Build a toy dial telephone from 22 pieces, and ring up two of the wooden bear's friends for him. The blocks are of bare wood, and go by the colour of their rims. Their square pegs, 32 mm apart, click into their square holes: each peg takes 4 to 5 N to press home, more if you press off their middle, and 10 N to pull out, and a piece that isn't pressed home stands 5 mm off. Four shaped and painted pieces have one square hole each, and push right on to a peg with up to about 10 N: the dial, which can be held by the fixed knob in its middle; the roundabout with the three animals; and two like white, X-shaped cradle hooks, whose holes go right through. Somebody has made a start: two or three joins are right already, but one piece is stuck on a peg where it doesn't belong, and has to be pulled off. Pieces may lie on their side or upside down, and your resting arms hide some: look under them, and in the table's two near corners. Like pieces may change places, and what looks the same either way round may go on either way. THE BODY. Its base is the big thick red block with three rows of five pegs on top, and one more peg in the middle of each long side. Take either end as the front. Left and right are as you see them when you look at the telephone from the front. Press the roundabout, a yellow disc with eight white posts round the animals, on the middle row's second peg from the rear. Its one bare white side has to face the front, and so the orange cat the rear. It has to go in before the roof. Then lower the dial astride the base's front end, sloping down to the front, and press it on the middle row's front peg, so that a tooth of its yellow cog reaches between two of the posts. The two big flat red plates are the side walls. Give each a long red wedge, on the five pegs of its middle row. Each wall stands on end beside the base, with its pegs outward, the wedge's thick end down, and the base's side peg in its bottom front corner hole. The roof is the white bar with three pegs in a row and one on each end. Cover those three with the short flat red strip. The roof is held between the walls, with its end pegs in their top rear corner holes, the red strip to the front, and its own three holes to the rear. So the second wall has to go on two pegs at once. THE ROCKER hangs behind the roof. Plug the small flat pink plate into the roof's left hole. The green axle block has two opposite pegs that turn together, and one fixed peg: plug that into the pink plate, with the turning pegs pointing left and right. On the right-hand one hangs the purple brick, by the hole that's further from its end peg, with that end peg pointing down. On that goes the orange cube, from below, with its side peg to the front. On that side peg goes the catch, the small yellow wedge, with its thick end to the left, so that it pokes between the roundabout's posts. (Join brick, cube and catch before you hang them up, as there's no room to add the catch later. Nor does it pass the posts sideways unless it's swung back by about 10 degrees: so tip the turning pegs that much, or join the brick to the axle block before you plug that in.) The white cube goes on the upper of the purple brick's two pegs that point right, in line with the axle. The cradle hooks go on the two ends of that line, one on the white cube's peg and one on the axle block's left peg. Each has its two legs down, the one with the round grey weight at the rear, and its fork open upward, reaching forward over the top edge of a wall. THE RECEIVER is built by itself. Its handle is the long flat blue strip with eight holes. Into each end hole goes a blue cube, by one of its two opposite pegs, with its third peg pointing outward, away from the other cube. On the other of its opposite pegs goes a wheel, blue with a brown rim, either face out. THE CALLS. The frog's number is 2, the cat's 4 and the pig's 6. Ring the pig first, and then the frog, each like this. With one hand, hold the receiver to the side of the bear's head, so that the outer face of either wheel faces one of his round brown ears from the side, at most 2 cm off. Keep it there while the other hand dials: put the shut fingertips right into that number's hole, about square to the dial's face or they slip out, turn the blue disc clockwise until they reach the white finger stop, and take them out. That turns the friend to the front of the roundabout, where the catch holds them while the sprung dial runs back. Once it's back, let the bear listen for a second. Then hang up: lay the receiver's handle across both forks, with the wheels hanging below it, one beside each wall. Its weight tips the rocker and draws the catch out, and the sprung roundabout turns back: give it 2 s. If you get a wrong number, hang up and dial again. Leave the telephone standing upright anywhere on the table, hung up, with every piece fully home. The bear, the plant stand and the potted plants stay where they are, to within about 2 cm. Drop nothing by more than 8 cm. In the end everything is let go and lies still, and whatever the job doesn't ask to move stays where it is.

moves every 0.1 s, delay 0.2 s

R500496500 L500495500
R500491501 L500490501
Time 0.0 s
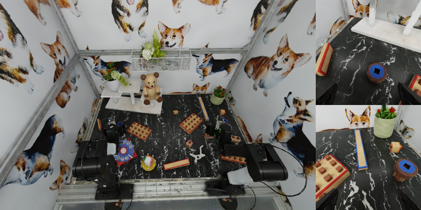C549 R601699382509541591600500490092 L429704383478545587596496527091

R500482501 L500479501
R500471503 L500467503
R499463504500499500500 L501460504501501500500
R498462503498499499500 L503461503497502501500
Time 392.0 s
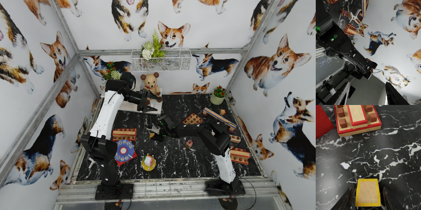C549 R491716370432572514520500598047 L505627364593535493534418545055

R531459510501503503508 L501553516485489521500
R535458519502504503508 L499547515488489519500
R534465520501504502505 L498541512490490517500
R536471517500504501507 L497540510490491517500
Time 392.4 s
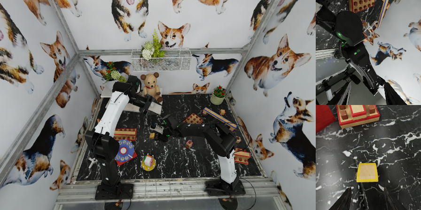C549 R499713370434574514522501597053 L507642368585552493545434561050

R536473514499504501506 L497538510491491516500
R538471515499504501500 L497539509491491517500
R527474510500503502500 L496531507493492513500
R527474510500503502500 L495531506493492513500
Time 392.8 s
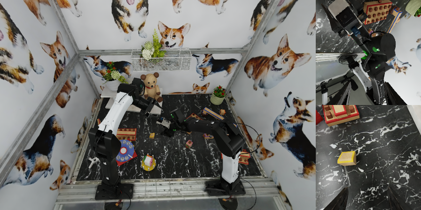C549 R511708377436575518529501596061 L507652370578563494549446569050

R528474510500504502500 L495533506493491514500
R534471513500505502500 L495536506492491516500
R527472512501504502500 L496529505493493513500
R528472513501505502500 L494531505494492513500
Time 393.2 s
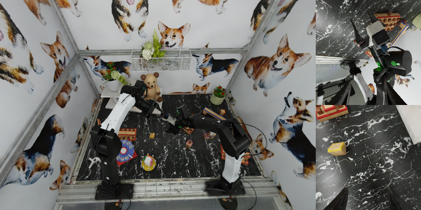C549 R521705381438576520534503594061 L506660371571570495549456575050

R528472515501506502500 L492533505494491514500
R534469519501508502500 L492536503493490516500
R526468518503506503500 L494526503495492513500
R526467518503507503500 L493528503495492514500
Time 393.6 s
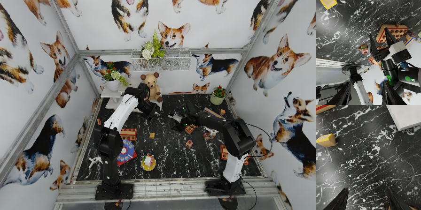C549 R529704383441578522540505592061 L505667371564576495549464579050

R528469517502508502500 L491532503495491515500
R534469520502510502500 L489537503494490517500
R528470518503508502500 L491530502494492514500
R529471517503509502500 L490529503495491514500
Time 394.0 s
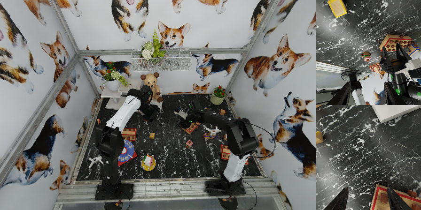C549 R541702389445580526550506587061 L504674372555583496547473584050

R531472516502510501500 L488530502496490515500
R538471519502513500500 L487534500496490517500
R531472517503511500500 L489527500496492515500
R532473516503512500500 L488527501497491515500
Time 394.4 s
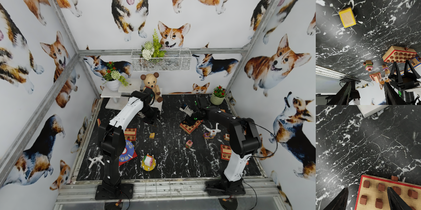C549 R549700393448580528556508582061 L503680372547588496544480587050

R534474515502513500500 L487528501497490516500
R541473517501515500500 L485532500497489518500
R534473516502513500500 L487526499497491515500
R535476514502513500500 L486527499498491516500
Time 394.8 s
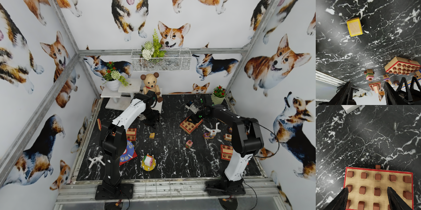C549 R559699396453582532565508576061 L501687372538593497540487591050

R536479511500513499500 L484527499498490517500
R542480512500516499500 L482531499498489518500
R535480512501513499500 L484526498498491515500
R536483510500514499500 L484524499499492515500
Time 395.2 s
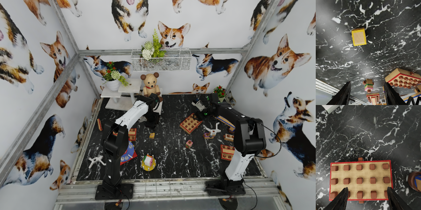C549 R572696401459583537575507566061 L499693372526597499534492594050

R537485509499514499500 L484522499500492515500
R545485510499517499500 L484523498500492516500
R537487509499514499500 L485521497499493513500
R537491507498514499500 L486520498499494512500
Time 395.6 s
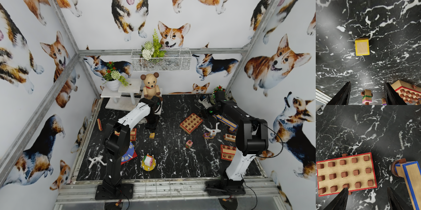C549 R581694403465585540582507557061 L497698372518598500530495595050

R538493506497515500500 L486520498500495511500
R544493506497517500500 L487522498500495511500
R552492505497520499500 L488522497499496510500
R552492504497520499500 L490519498499497508500
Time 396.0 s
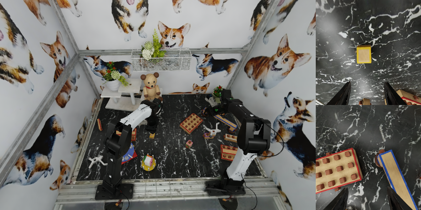C549 R593693405472586543589506546061 L495702372511599501526496597050

R549492503497519499500 L490517498499498507500
R549494503497519499500 L491513498499498506500
R549495503496520499500 L491511497499498506500
R545496502497519499500 L491509497498498506500
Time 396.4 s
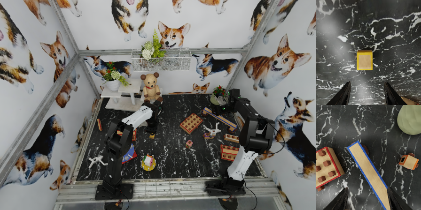C549 R610693406482588544596506527061 L495707372507600502524496597050

R544500506496521499500 L491508496498498506500
R544505509496522498500 L491508496498499506500
R537505511497519499500 L491508496498499506500
R527510515497518499500 L490508496498499506500
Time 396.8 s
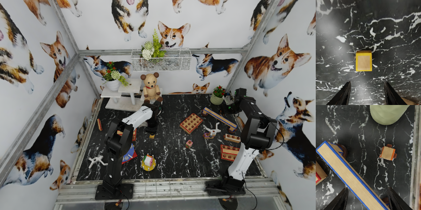C549 R624695407492590542599505509061 L495707372508600502524496597050

R519511517498516499500 L490508496498499506500
R514510521499514499500 L490508496498499506500
R512506516500511499500 L490508495498499506500
R508504514501509499500 L490508495498499506500
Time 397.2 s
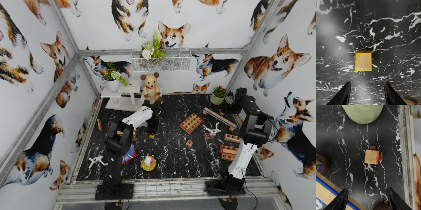C549 R631700411498592539600504495061 L495707373508600503523496597050

R506501512502507499500 L491507495498499506500
R505500513503506499500 L493506496498499505500
R506500514503505499500 L493505496498499505500
R506499514504505499500 L494505496498499504500
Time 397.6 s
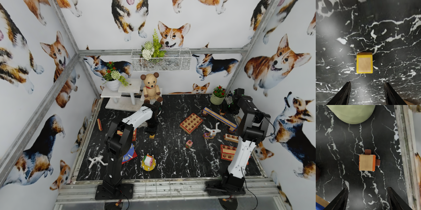C549 R633705414501593536599504487061 L494708372506600502523496597050

R505496513504504499500 L494505496498499504500
R505496512504503499500 L494504496498499504500
R504497512504503499500 L494504496498499504500
R504498512504503499500 L494504496498499504500
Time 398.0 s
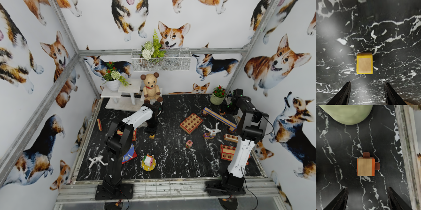C549 R634708415502594535599504484061 L494708372506600502524496597050

R504497511503502499500 L494504496498499504500
R504494510503502499500 L494504496498499504500
R504492509503502499500 L494504496498499504500
R504491508503502499500 L496502497499499503500
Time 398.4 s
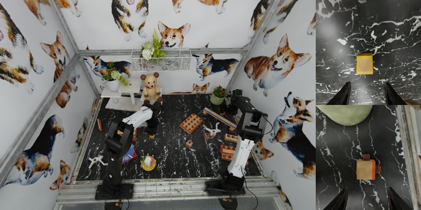C549 R634710416502594535599504484061 L494708372505600502523497597050

R503491507503502499500 L497501498
R503492507503502499500 L498500498
R503492507503502499500 L498501498
R503492507503502499500 L499501498
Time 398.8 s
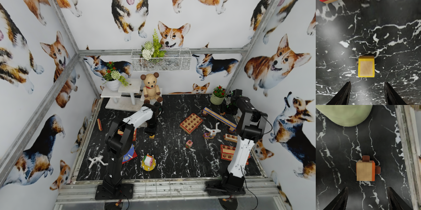C549 R634710417503593536599503484061 L493709372503600501523498597050

R503492507503502499500 L499501498
R503492507503502499500 L499500498
R503492507503502499500 L499500498
R502494505 L499500498
R501497503 L499500498
L499500498
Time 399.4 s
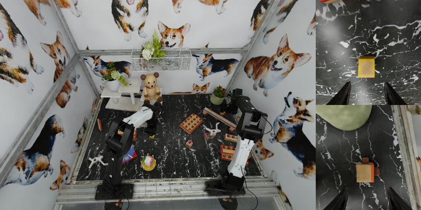C549 R635709418504593537598503483061 L492709372503600501522498597050

L499500498
hold
hold
hold
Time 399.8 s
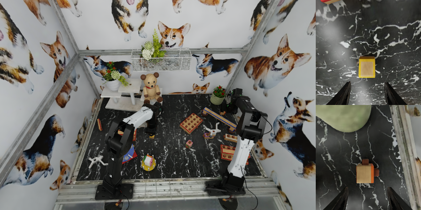C549 R635708418504593538598503482061 L492709372502600501522498597050

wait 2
R502504504 L501506501
R503510507 L502512502
R503516509501500500500 L502517502
R502520507 L504518504
R501516504 L504516505
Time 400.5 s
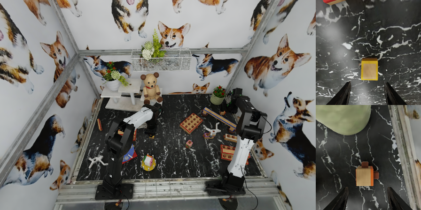C549 R635709420505592539598503482061 L492711370502600500522500597050

R501513504 L504514506
R500511504 L504512506
R500512504 L504512505
R500512503 L504512505
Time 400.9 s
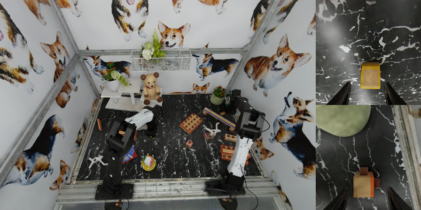C549 R636713421505592539598503482061 L492715370501600500523500597050

R500511503 L504512504
R500509502 L503510504
R500508501 L502509503
R499506500 L502507503
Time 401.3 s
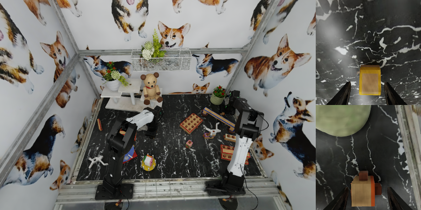C549 R636716422505592539598503482061 L492717370502600500523500597050

R499506499 L502505503
R499506498 L502504504
R499506498 L502503504
R499506498 L502503504
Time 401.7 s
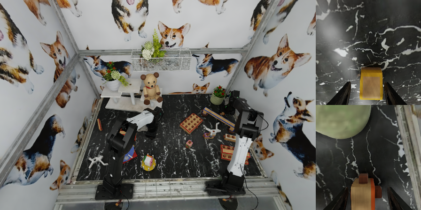C549 R636716423505592540598503482061 L492719370502600500522500597050

R499506498 L502503504
R499505498 L502503504
R499504498 L502503504
R499503498 L502503503
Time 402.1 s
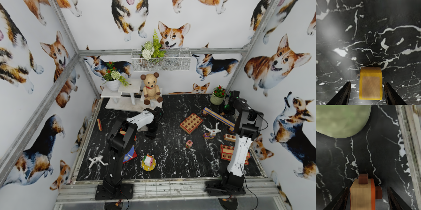C549 R636717423505592539598503482061 L492719370502600500522499597050

R499503498 L502502503
R499503498 L501501502
R499503498 L501501502
R499503498 L501501502
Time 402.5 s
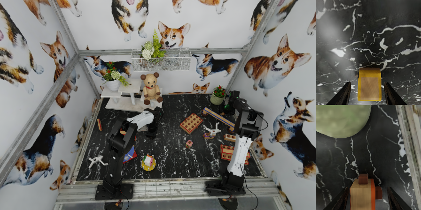C549 R636717423505592539598503482061 L493719370502600501522499597050

R499503498
R499503498
R499503498
R499503498
R499503498
R499503498
R499503498
R499503498
R500503498
R500502499
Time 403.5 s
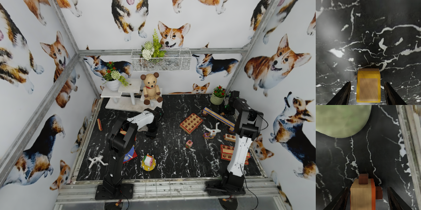C549 R636717423505592539598503482061 L493720371502600501522499597050

hold
R500500500499500500460 L500499500500501500460
R500499500499500500460 L500499500500501500460
R500499500500500500460 L500499501500501500468
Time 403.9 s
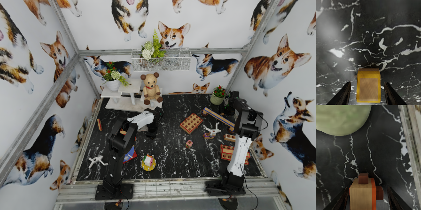C549 R636718423504592539598503482052 L493720371502600501522499597041

R500499500500500500460 L500499500500500500471
R500499500500500500460 L500499500500500500471
R500499500500500500460 L500499500500500500471
hold
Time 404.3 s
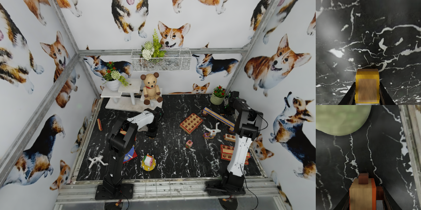C549 R636718423504592538598503482042 L493720371502600501522499597031

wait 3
R500492500 L500493501
R500486500 L500486501
R499472500 L501474501
R498460501 L501465500501501499490
R487446500505495499490 L505459503505501494490
R476437496509490499490 L508456506509502489490
R462432490512485499490 L513452509513504484490
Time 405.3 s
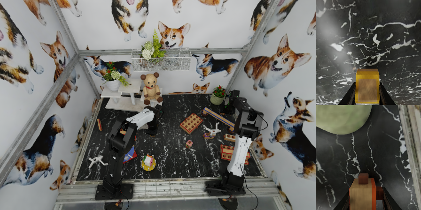C549 R635715422504593536598503482042 L494715372502600502522498597031

R454428489516480499490 L519451512516505480490
R453436495518478499490 L518456513517506479490
R455447502519478499490 L517460513516506480490
R469461506516483499490 L513469511513505484490
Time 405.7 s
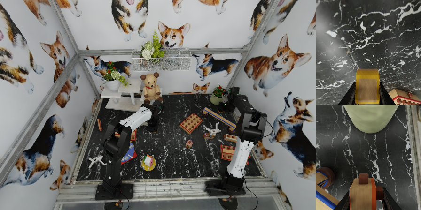C549 R624701418499591542600504494042 L498702375515598513524484596031

R468466507517482499490 L514465512515506483490
R466464507518481499490 L514460512517506482490
R473463507517484499490 L511465509514505485490
R468457510519482499490 L513457511517506484490
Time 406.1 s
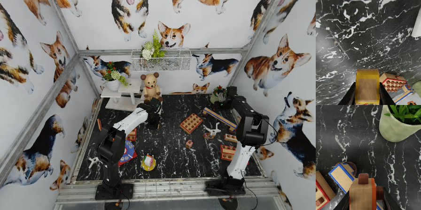C549 R612695417490586550599504512042 L501695377528593523525470592031

R464455510521481499490 L514454511519507483490
R458457506522478499490 L513448508521508482490
R453455505524476499490 L512442508523509480490
R454453505525476499490 L512437507525510480490
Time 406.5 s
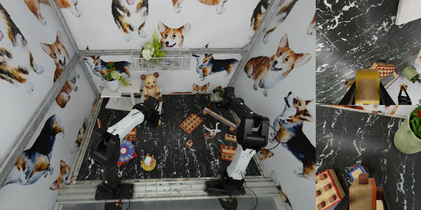C549 R604691417483581556597503525042 L503688379538587531524458588031

R455452504526476499490 L512436506526510481490
R456452503526477499490 L512440504525510482490
R455452500526477499490 L512444503524510484490
R455452498527477498490 L512455504520509487490
